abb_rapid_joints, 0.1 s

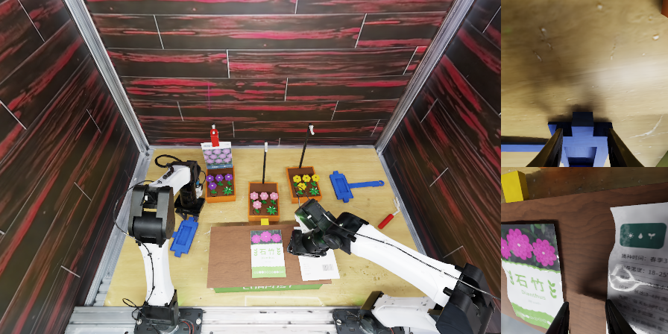R joints 44 74 56 -51 -12 47, 179 -83 138, 11 38 -92, 2 -92 -38, 36. L joints -5 122 89 -69 -2 6, 347 288 28, -21 6 -98, -18 -98 -3, 45. Camera -116 53 914, 63 0 -78, 0 -100 0
T_ROB_R: MoveAbsJ [43.9,74.2,55.8,-50.9,-11.6,46.7], vmax, fine, tool0;
T_ROB_R: g_MoveTo 36.3;
T_ROB_L: MoveAbsJ [-4.7,121.9,88.8,-68.7,-2.5,6.3], vmax, fine, tool0;
T_ROB_L: g_MoveTo 45.0;

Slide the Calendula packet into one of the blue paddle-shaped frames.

T_ROB_R: MoveAbsJ [45.7,75.9,58.5,-51.9,-10.9,48.5], vmax, fine, tool0;
T_ROB_R: g_MoveTo 36.7;
T_ROB_L: MoveAbsJ [-4.5,122.5,87.7,-66.0,-2.7,6.5], vmax, fine, tool0;
T_ROB_L: g_MoveTo 8.3;
